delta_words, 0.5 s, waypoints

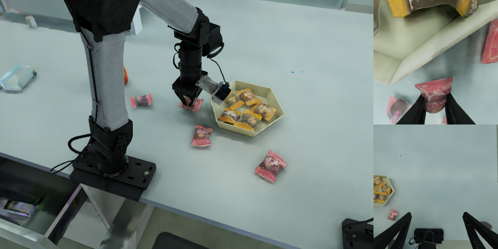R 533 244 401, 14 89 43, 95 0 -30, 95. L 6 527 577, -1 100 0, -46 -1 -89, 31. Camera 551, -1 73 68, 100 1 0

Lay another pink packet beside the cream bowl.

R right 0 open 1 L right 1 down 2 tipaway 0 close 1
